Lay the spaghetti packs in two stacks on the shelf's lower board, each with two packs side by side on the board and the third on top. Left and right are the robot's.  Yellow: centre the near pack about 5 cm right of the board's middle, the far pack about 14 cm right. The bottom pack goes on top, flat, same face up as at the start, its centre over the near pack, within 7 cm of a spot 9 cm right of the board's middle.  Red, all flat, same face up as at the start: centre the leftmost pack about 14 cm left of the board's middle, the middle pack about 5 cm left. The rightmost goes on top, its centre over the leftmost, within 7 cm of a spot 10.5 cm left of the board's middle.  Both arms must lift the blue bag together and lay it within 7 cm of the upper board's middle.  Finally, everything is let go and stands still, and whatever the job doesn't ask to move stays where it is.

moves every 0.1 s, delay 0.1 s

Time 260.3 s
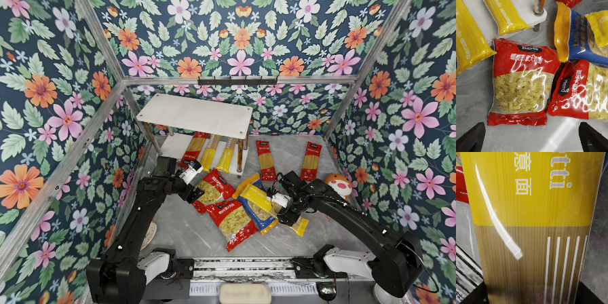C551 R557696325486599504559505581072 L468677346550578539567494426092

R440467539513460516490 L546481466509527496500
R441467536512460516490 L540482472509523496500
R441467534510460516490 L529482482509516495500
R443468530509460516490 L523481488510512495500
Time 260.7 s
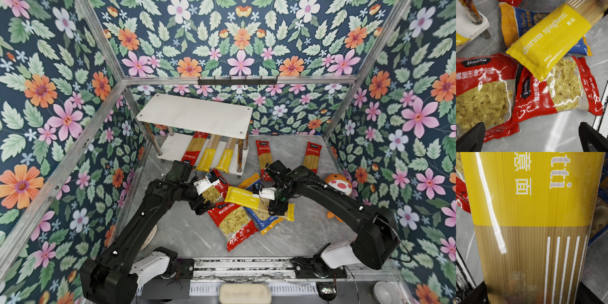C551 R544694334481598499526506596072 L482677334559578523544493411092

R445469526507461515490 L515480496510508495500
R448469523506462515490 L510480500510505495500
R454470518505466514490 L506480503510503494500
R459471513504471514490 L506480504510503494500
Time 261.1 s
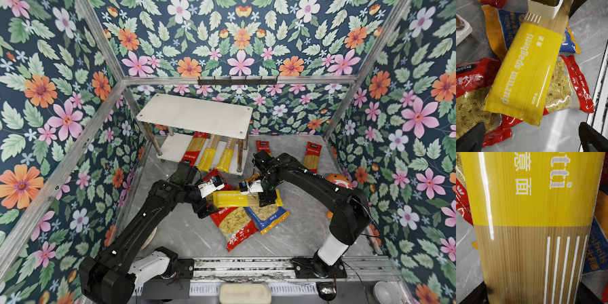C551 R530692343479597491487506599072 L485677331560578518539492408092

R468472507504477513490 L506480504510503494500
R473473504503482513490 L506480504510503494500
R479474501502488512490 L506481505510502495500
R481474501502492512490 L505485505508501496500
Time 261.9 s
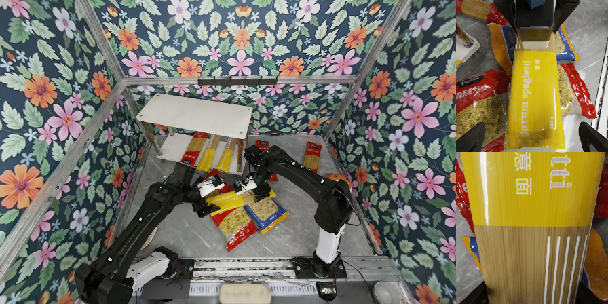C551 R525691345480597488467505594072 L487672332564573523536498407092

R483479501502498512490
R488485499501499509490
R493489498501499506490 L499502500
R496490500501500504490 L499502500
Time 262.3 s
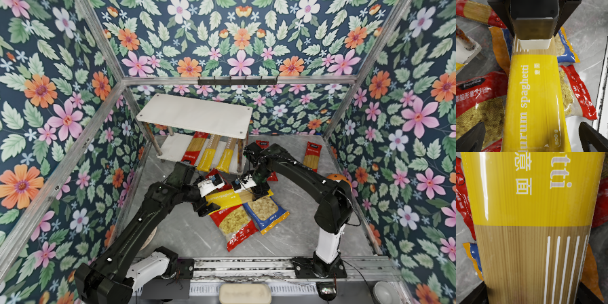C551 R522687344473595486466504594072 L487671332565573524536499407092

R497491501502500503490 L499502500
R498492501502500503490
R500494501
R501496500
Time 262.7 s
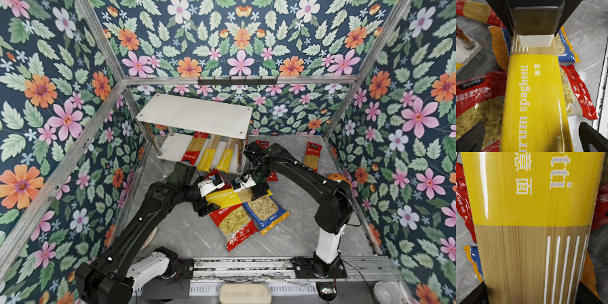C551 R521686345471595487465502594072 L487672332564573523535499407092

hold
hold
R501503501
R501503501
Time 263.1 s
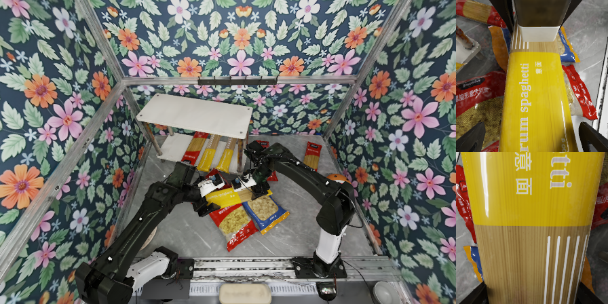C551 R521684345469595488465500594072 L487672332564573523535499407092

R501503501
R501503500 L503503499498499505500
R501503500 L506505500497498509500
R501503500 L508510502496497512500
R501503500 L505516504495495513500
R501503500 L501521504496494512500
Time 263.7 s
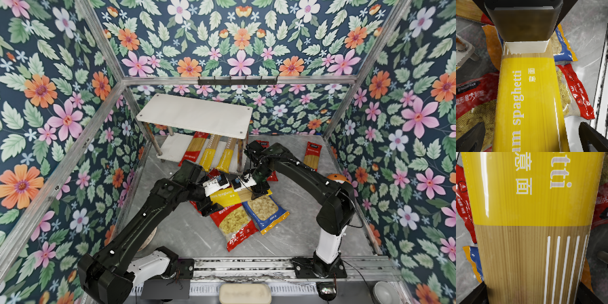C551 R521684345469594488465500594072 L491672332561577520533498406092

R501503500 L500522504497494510500
R501503500 L497519504499494507500
R501502499 L496519504500495505500
R500502500 L495516504500495504500
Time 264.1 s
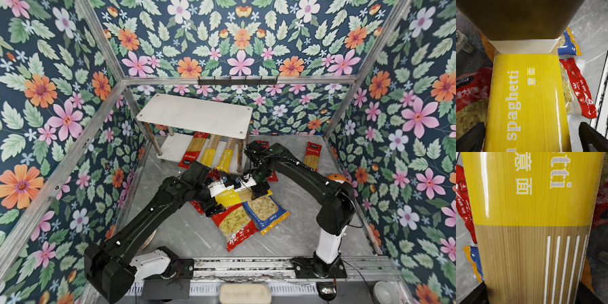C551 R521685345470595488465500594072 L492677332555581518535498406092

L496511503501496503500
L497504504501496502460
L498502503501497502460
L497502503501497502460
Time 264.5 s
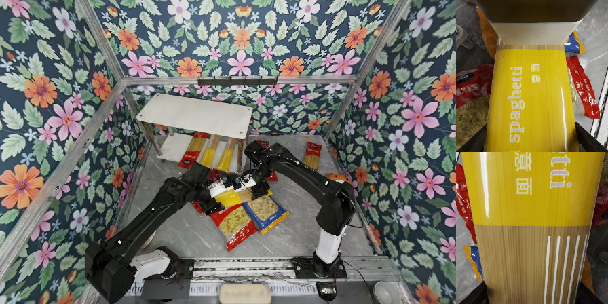C551 R521685344470595488465501594072 L491679332554582519536498407073

L498502502501497502460
L498502502501497502460
L498502502501497502460
L498502502501497502490
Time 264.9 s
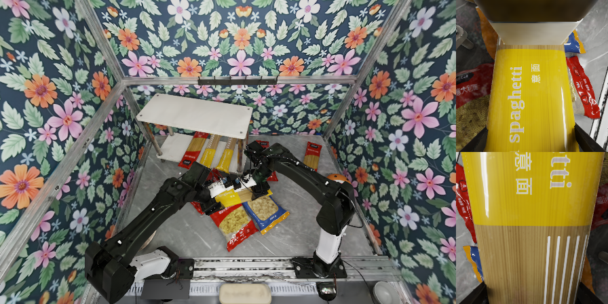C551 R521685344470595488465500593072 L492679332554582519536498407072

L498502502501497502490
L497502502501497502490
L497502502
L497502502
L497502502
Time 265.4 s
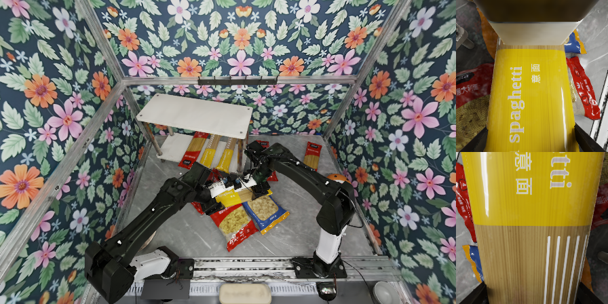C551 R521685345469594488464500593072 L492678332553582520537498407072

L497502502
L498502501
L498502501
L498502501
L498501501
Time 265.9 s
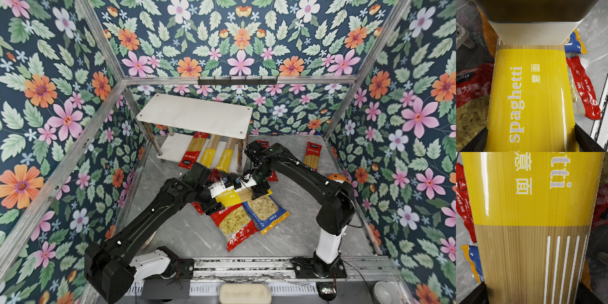C551 R521685345469594488464500593072 L492679332553582520537499407072

L498501501
L498501501
L498501501
L498501501
L498501501
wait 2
R501500500500502499523
R501500500500502499523
R500500500500502499520
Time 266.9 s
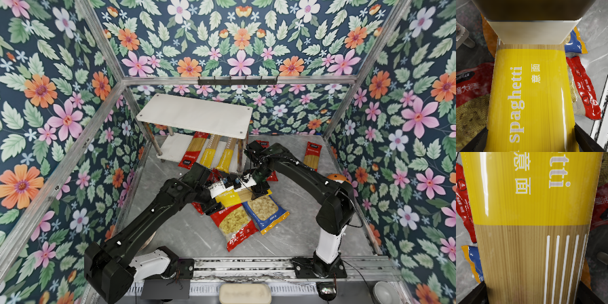C551 R520684345468594489469501595093 L489681332548585521541500409072

R503504499502496498500 L509491500501504495490
R505506498502493498500 L517481503504507490490
R505506498502493498500 L519479504505507488490
R509496500502493498500 L519479504505507489490
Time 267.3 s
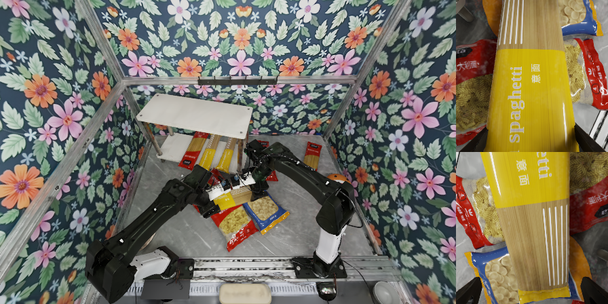C551 R520683345467594489470501595094 L486684331542589519543499410072

R512485502502495498500 L517480504504506489490
R520471503499500499464 L514483502503505491490
R526462504496505501464 L509490500501504494490
R530476498489513504480 L496498497500499496490
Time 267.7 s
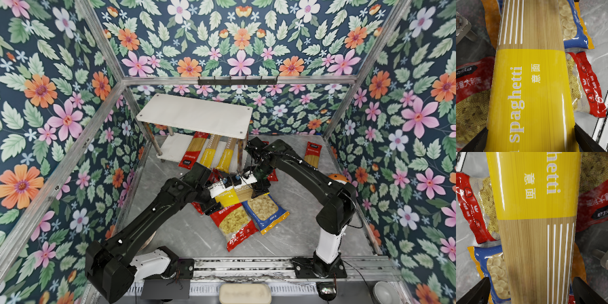C551 R521678346467594489467500595068 L490680333550584521539500408072

R530492490483518507500 L484503496500494498490
R526502482479522509500 L468508496502487498490
R522501481480525512500 L456515493501482499490
R517497484481526514500 L444522493501476498490
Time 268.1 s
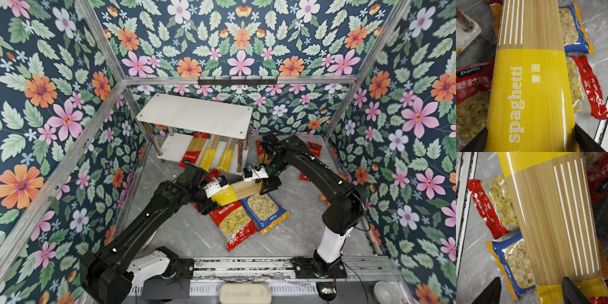C551 R533677343460589480489517598058 L484679333552580529546502411072

R515497487482527515500 L438524496500472498490
R514497490482527515500 L444524509501469497490
R514499490482528515500 L453522522501469496490
R514498491482528515500 L471520544502470495490
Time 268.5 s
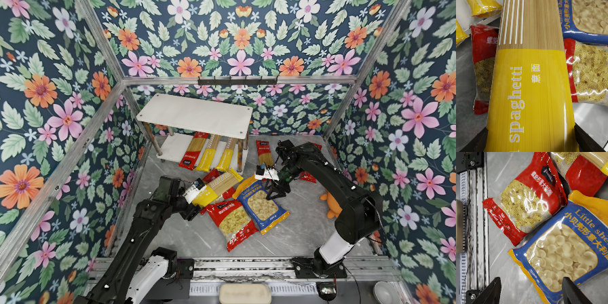C551 R539679339446581477511534593058 L466683333544578545569503428072

R514498491482528516500 L482517561503469495490
R514497491482527516500 L492513577504469496490
R514498491482527516500 L495510585506468497490
R514498492482527515500 L499504589508470498490
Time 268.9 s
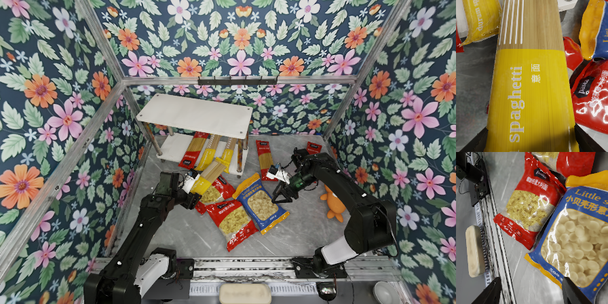C551 R546681336431570480532554578058 L462689349536577553585497447072

R515498492482527515500 L500497592510472499490
R516498492483527515500 L500498590510476501490
R516498492482527516500 L502497588510480501490
R516498492482527515500 L503497576509485502490
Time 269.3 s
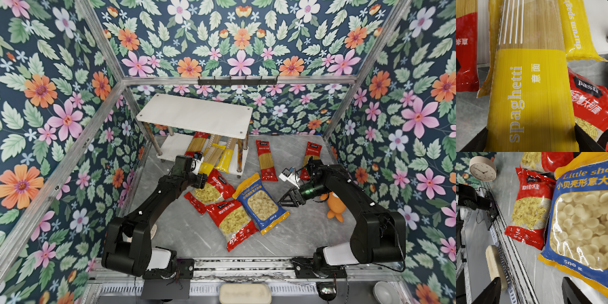C551 R553684332420559490545571554058 L466693374527576560593495464072

R516498493482527515500 L503498565508488502490
R517499493482527515500 L500498547507491503490
R518499492483527515500 L499498536506492503490
R518500492482527515500 L496497522505493504490
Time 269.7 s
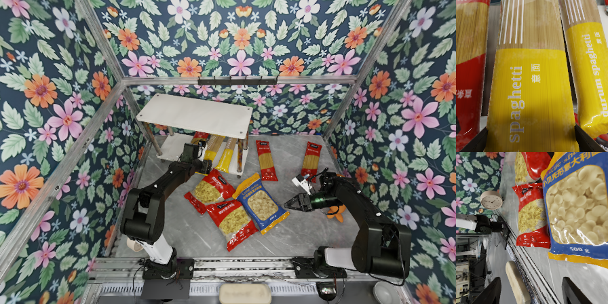C551 R560686329413549504548584524058 L469695392525573563595495469072

R518500491482527515500 L494496515504493504490
R517506491482526515500 L493496510504493504490
R516512490482525515500 L493496509504493504490
R510526492487517512500 L493496509504493504490
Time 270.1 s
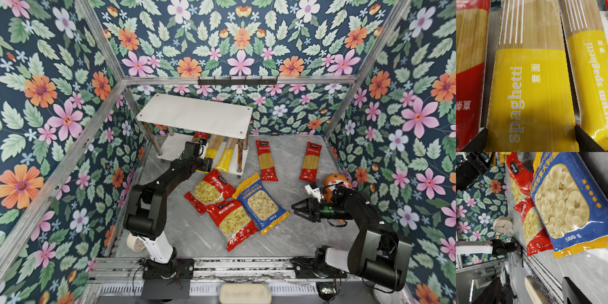C551 R567689327412541522541591495058 L470695394525573564595495469072

R505536496492511509500 L493496509504493504490
R502535500498505505500 L492496508504493504490
R502528504502503502500 L492496508504494503490
R503514507505502501500 L493496506503496503490
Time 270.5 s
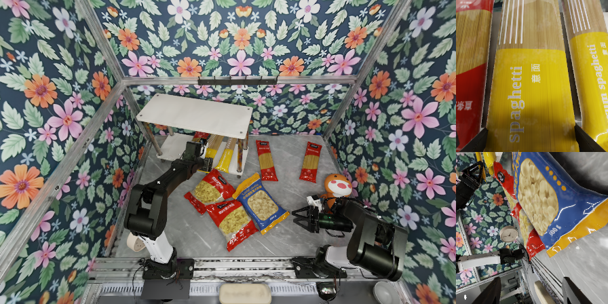C551 R569701323411537527532592479058 L469695395521573565596497472072

R503506506504502501500 L495497505503497502490
R501502504503502502500 L498498503
R500500502502502502500 L500499502
R500499501501502503500 L501500500
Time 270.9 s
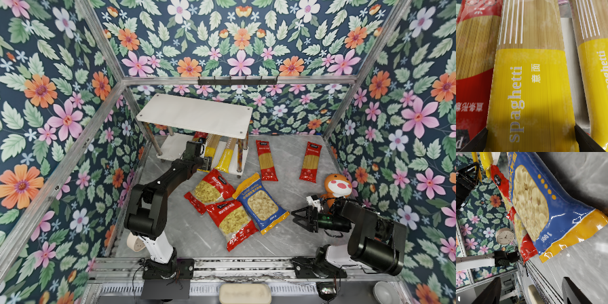C551 R569703325412538528534592482058 L468694397518571568597500475072

R499498500500502503500
R499498500500501503500 L501501498
L501501498
hold
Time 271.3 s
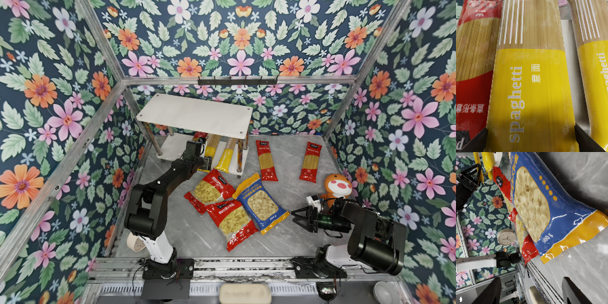C551 R569703325411536529531593481058 L468694397518571568597500475072

hold
hold
hold
hold
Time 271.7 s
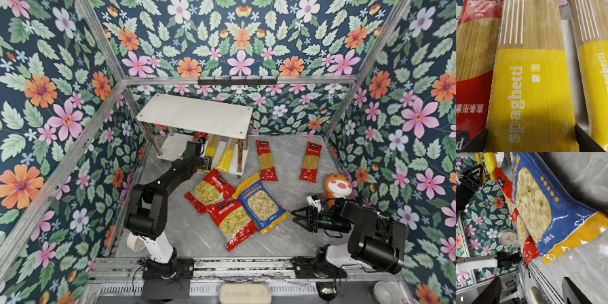C551 R569702325411535530531593482058 L468694397518571568597500475072

L501506502
L501510505
L502515509
L503519511
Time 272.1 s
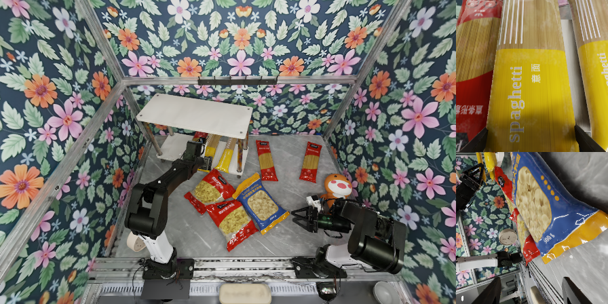C551 R569702325411535530531593482058 L468695397518571568597500475072

L503516512
L503517509
L501514504497500500490
L500513500496500501490
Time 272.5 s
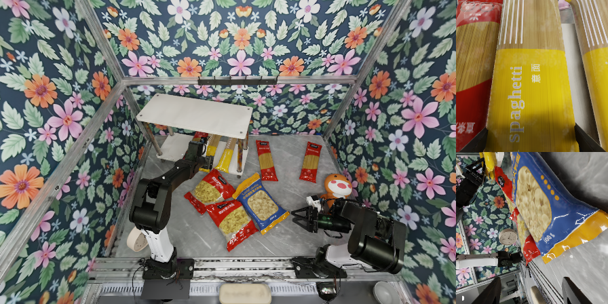C551 R569702325411535530531593482058 L470698402519568570597500474072

L499512497495500501516
L498511496495500501516
L498511495495500501515
L496523488490500502500
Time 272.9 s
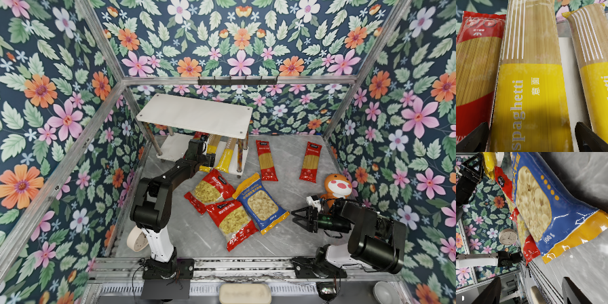C551 R569702325411535530531593482058 L471693406520563575597500474085

L494534481486500503500
L494535480486500503500
L494534480486500503500
L495532482487500503500
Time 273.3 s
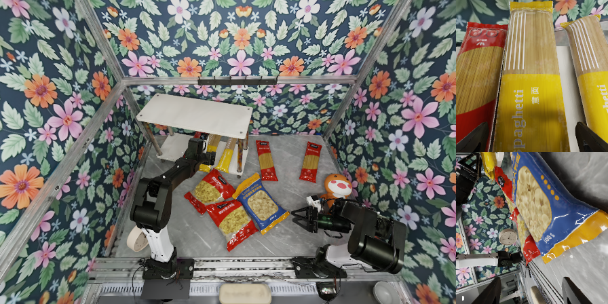C551 R569702325411535530531593482058 L471694405520563575597500474086

L496525485489500503500
L497517489492500502500
L498509493495500501500
L499503497
